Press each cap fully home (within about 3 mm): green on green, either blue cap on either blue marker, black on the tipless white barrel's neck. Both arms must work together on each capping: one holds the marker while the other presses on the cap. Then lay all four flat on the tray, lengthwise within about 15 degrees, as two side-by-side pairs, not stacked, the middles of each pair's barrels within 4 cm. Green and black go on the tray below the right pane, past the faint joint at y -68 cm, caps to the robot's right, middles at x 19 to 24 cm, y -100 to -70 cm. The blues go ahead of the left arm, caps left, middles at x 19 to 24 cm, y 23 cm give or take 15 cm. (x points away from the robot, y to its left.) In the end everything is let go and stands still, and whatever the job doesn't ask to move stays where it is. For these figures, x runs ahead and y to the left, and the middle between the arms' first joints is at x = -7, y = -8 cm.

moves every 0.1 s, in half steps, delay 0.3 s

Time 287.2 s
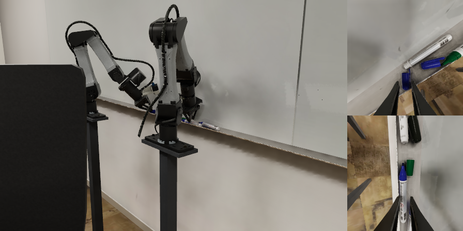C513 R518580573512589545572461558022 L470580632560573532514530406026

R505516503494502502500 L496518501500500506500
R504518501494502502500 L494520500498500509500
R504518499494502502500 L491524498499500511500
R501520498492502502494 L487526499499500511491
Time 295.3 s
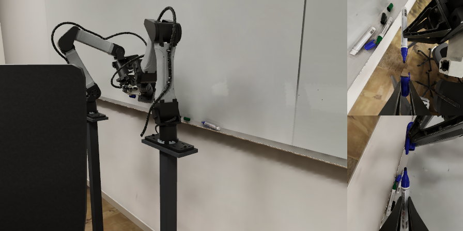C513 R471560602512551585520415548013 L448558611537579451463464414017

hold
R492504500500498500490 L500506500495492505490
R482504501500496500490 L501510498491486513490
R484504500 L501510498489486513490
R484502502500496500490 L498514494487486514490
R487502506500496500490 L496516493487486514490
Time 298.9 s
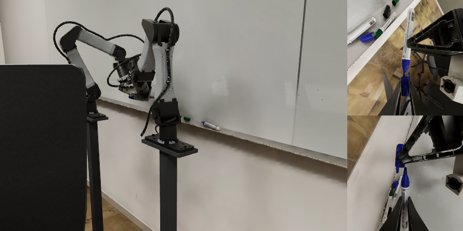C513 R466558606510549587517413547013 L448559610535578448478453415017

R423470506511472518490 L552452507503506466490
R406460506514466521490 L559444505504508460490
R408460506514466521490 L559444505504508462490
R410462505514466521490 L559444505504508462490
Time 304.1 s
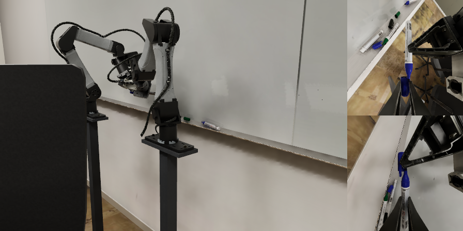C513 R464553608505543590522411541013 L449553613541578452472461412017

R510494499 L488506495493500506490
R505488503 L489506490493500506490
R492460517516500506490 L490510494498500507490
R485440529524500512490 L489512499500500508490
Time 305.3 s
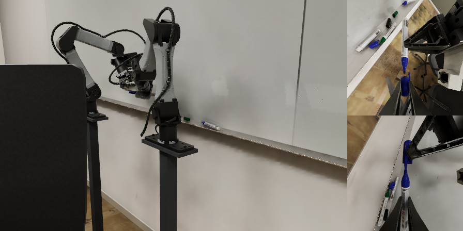C513 R466554607507545589518412543013 L448553612541576449472457414017

L501502504
R503502497
R504502499
R501504498
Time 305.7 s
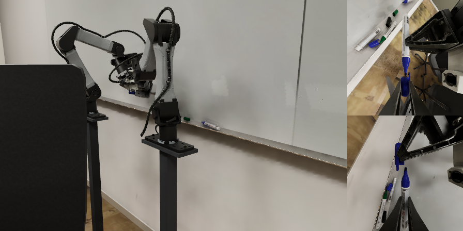C513 R466553608506543590520411541013 L448553613540576449473457414017

R501504498
R501504498
R501504498
R501504498
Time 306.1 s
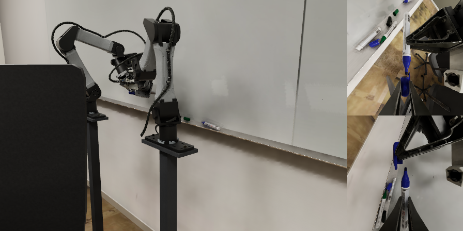C513 R466552608507543590520411540013 L448554613540577450473458414017

R500508500 L502494501501500498490
R498510501 L507490502
R499512502496498499490 L509484504503500495490
R499512502 L512480505504500493490
R497512503 L512480505504500493490
R494512502 L512480505504500493490
R494512502 L510482506505500495490
R497512503 L510482506505500495490
R496512501 L509484504
R496512501 L504492501
R494512502
R496512501
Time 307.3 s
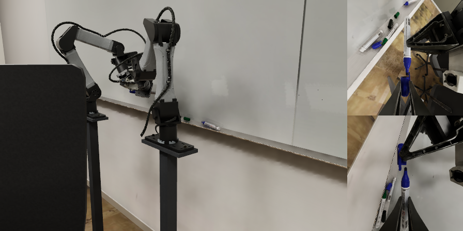C513 R466552608507542590520411540013 L449552614542577451472460413017

R498508501
hold
hold
hold
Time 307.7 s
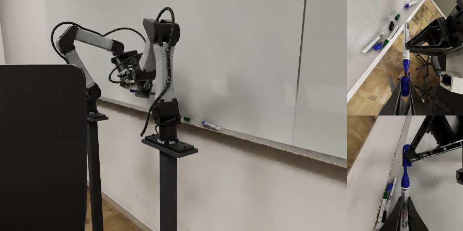C513 R466553608507544590520411542013 L449551614542577452472461412017

R499496502
R499494504 L498502499
R497492505502500499490 L500500500
R497494505 L500498500
R497494505502500499490 L502494501499500498490
R498492509 L505490503
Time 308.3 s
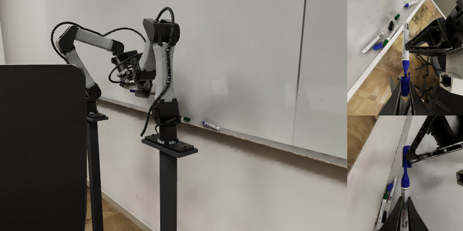C513 R466553608507544590520411542013 L449551614542577452472461412017

R500494506 L505492503
R501496504 L505494503
hold
hold
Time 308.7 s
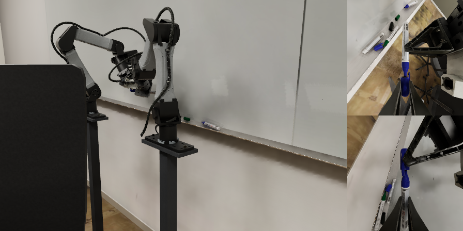C513 R466552609506543590520411541013 L449551614543577452472461412017

R499498502502500499490 L505494503499500498490
R497496505 L507490504501500496490
R496490509504500501490 L510486506
R495484514 L510486506503500495490
R494482516507500502490 L510484506502500493490
R492482517507500502490 L512484505502500493490
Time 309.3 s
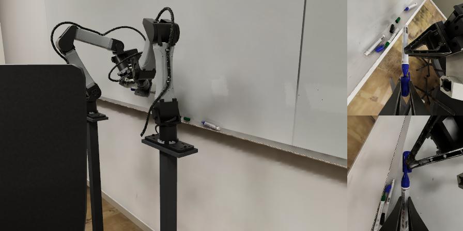C513 R465552610506543590520411541013 L450549614544576453471462412017

R491484515 L512484507502500493490
R492482517507500502490 L514482507502500493490
R469474514510490506490 L521476503501502487490
R443462513513480511490 L532470498497504480490
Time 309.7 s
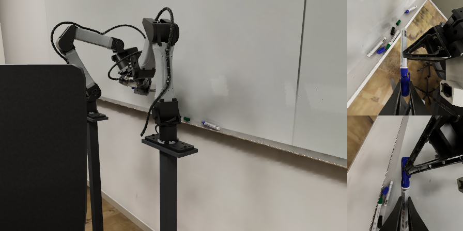C513 R464550612506541591521410539013 L451548615545576454471464411017

R420452509517470516490 L540462494495508472490
R398440506520460522490 L550454493493510467490
R400442506520460520490 L549456491493510467490
R408446506518464520490 L546458494494510469490
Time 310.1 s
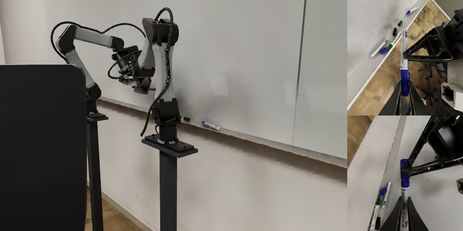C513 R464548613507540591521410538013 L452547616546577456471466410017

R408446506518464520490 L546458494494510469490
R408446506518464520490 L545458492496510468490
R408446506517464518490 L545460492495510466490
R427458505514472515490 L538466494495508472490
R444466507511478511490 L532472496496506476490
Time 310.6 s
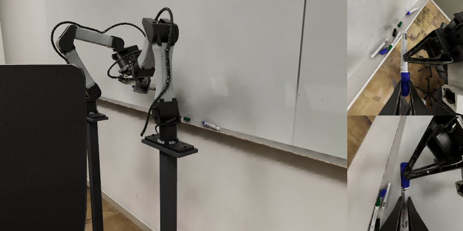C513 R463548614506540592522410538013 L452546616546577456471466411017

R456472505511482510490 L528478497497504480490
R456474505511482510490 L526478497497504480490
R464478505508486508490 L524480496496504485490
R472482505508490506490 L520484497496504486490
R478486504505492505490 L518486497497502488490
R483488505505494503490 L514488498497502488490
R488490503505496503490 L512490497497502490490
R492494502502498501490 L510492497498502492490
R499496502502500499490 L508494498497502495490
R501498502 L506494498
L506494498497502495490
L508494498497502495490
L507494496497502495490
L507494496497502495490
L508494498497502495490
L506494498
L505494497
L505494497498502494490
L505494497
L505494495
L503494495
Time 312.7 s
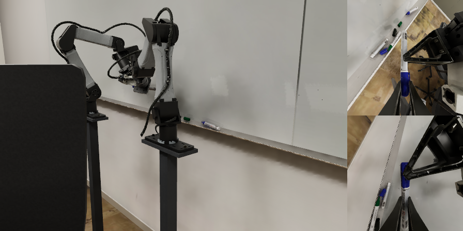C513 R464548614506540592521410538013 L452546616546577455471466411017

L501496496
R496500501 L501496496
R496500499 L501496496
R496500499 L501498496
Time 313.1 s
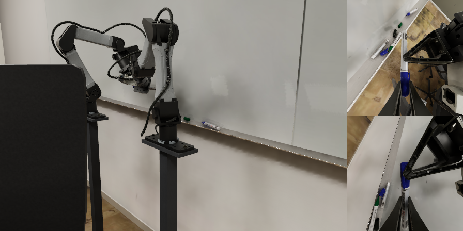C513 R464548614507539592521410537013 L453546616547576455471466411017

R496500499 L501498496
R496502499 L501498496
R498502501500500500490 L501498498498500501520
R502502499 L502500499500500500520
L501498502500500500517
R505502497 L494506510505496505500
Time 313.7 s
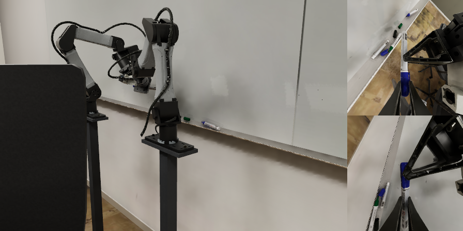C513 R464547614507539592521409537013 L453546616547576456470466411018

R507504496 L488502518508496508500
R509506496497504497490 L485494523509494510500
R507512511493506498490 L480482528509496512500
R502518524488508501490 L474476534508494514500
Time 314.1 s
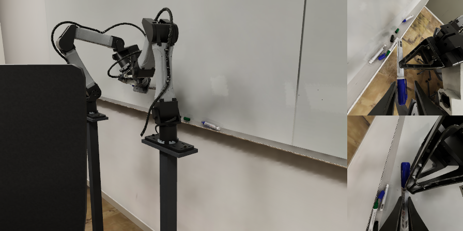C513 R463547615505537593522409536013 L454543615550572451467464413036

R496526549479514506490 L471478547511494511491
R494530564473518509490 L467482554513496511491
R498538569468522513490 L466488567519496508495
R503552565464526512490 L466490575522498505500
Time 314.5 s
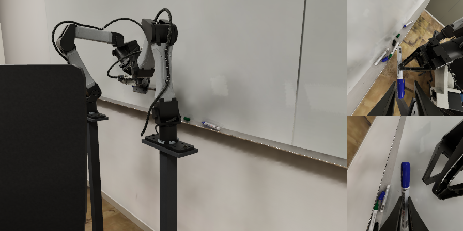C513 R462548617505540592522410538013 L455536618553570453466467412034

R515552540469522508490 L467502554519498508500
R519558532467524507490 L465506557520500505500
R519562532463526508490 L463506564523500502500
R517548533469524508490 L467506563522498505500
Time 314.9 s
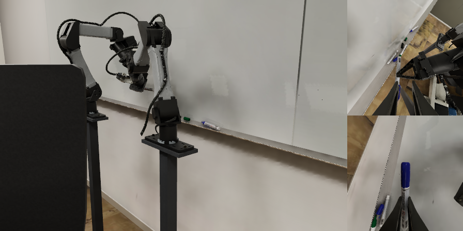C513 R458551630508549587531416545013 L454530629560570461468476408028

R522554529469526508490 L466506567524498504500
R526562520465528507490 L462506568526500504500
R524556519469526506490 L462510562522498505500
R525560510468526504490 L461512564522498507500
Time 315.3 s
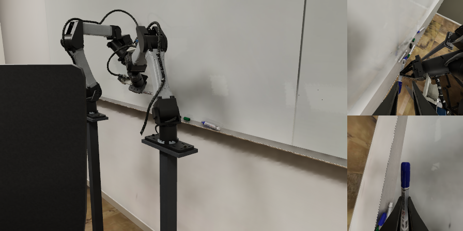C513 R457557638513560579539424552013 L452527639566569469468488406028

R529560499468526504490 L461514558520500507500
R529552501472524503490 L461514558519498509500
R532548496474524503490 L463518549515498510500
R532544489475522500490 L465520538513500511500
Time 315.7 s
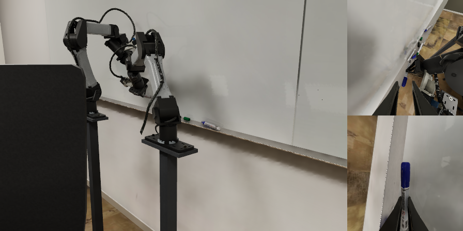C513 R458563644517569570548432555013 L449525649571567479470502405028

R528538488479518499490 L465520532509498512500
R525534485481516499490 L468522527507498513500
R525532485483514498490 L471522522504498514500
R523524486487512497490 L475522515500498516500
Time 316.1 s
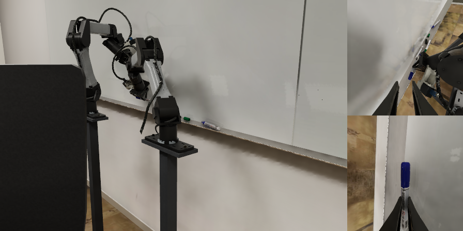C513 R459568647521575563555438556013 L446524657574566487471513405028

R524522488489510497490 L477522514500496516500
R524522489489510497490 L474524513498496517500
R525522493489512497490 L472524518500494516500
R527524493489512497490 L470524520500494515500
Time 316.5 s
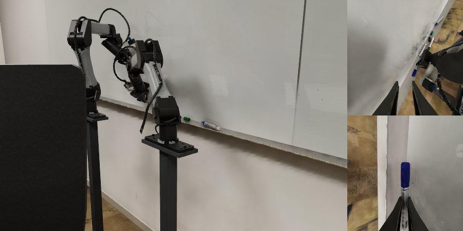C513 R460571646522578559558441556013 L445524661574566489471518406028

R526522489489510497490 L475524515498494515500
R524518488488508495490 L478524510496496516500
R520514489491508496490 L481524505494496516500
R518512489493506496490 L480524503494496516500
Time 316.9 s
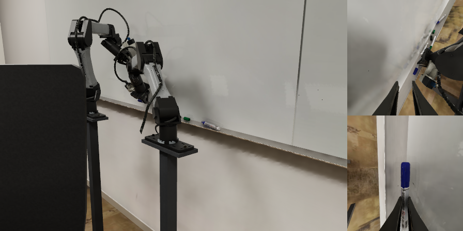C513 R461572647523579557560442556013 L444524663575566492471520406028

R517512487493506496490 L480524503494494516500
R517512487493506496490 L480524503494494516500
R518512489493506496490 L480524501494496516500
R514508492495504495490 L482522501494496516500
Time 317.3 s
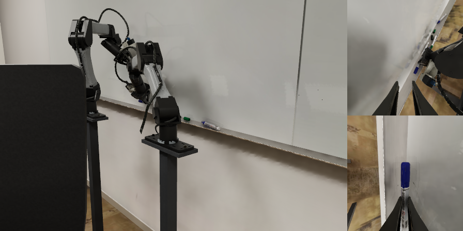C513 R462573647524580556561443556013 L444524664575566492471521407028

R510506497 L485518500497496513500
L490510501501498510500
R499496502 L494504500
R497494503
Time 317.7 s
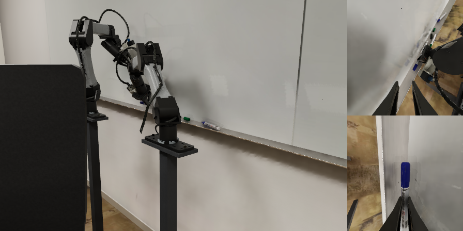C513 R464575645526581552561444556013 L442526664573568491472517406028

R497496503
R496498501 L502496499
L502496499
L502496499
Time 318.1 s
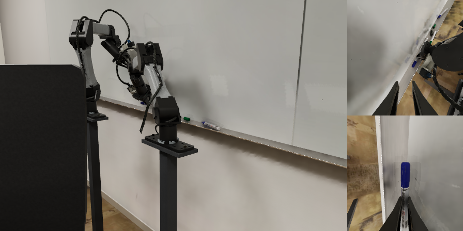C513 R464575645527581552561443556013 L441527664570571491472516405028

L502496499
L502496499
L502496499
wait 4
R499510502 L498500499500498500500
R500520506498500501490 L496502499502496501500
R497530511 L491504498505494505500
R494536516 L488508501506490507500
R492530517 L486516502504488509500
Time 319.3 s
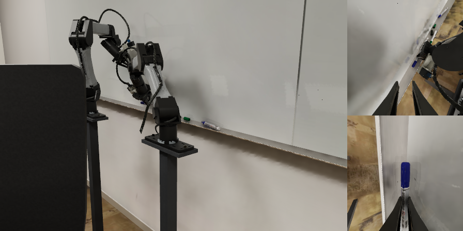C513 R464574645527581552561443556013 L441527664570571492472517406028

R492520519 L485524504503486512500
R494512516 L483528505502484514500
R494510516 L481528507504484514500
R495510512 L482528509504482514500
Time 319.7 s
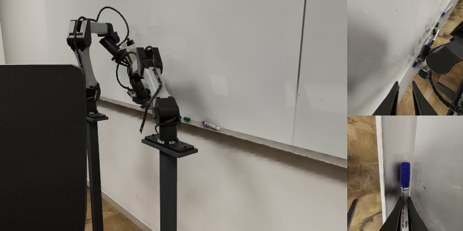C513 R464581647528581551560444557013 L440525663570572498475522406028

R494512510 L482528509506482513500
R497510503 L484528510506480515500
R498510501 L484526510508482514500
R501512489496500499514 L487526514507482513500
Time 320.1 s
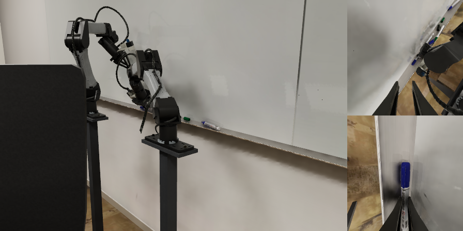C513 R463582650527581552561443556013 L437526663566575505481523405028

R503512481493498498512 L488528516507480513500
R505510478493498498509 L491530515509482512500
R504512474490498501500 L494528516511484511500
R504504470488498501500 L496526518513486511500
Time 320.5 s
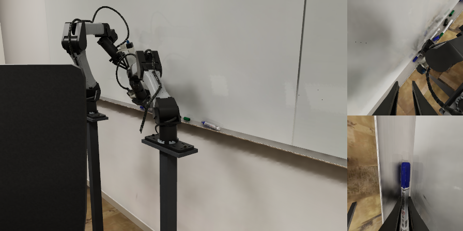C513 R463582650527580553561443555014 L436527663562577513487527405028

R505498465487498499500 L499526519513486511500
R509484456487498499500 L503530520515490510500
R510472452488498501500 L505530519517492510500
R511454449490498501500 L509532518519496509500
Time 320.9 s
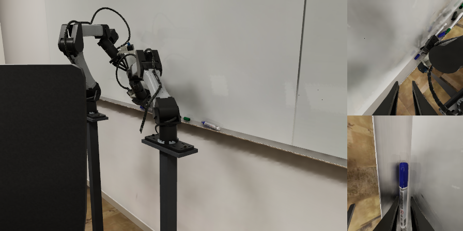C513 R463581650528579554561441554023 L435530663557579521491532406028

R510436452495498503500 L515532517519500509500
R516430444495496505513 L521534515519506509500
R521428439496496507513 L526538512521510511500
R531434430495494512507 L530544504522516513500
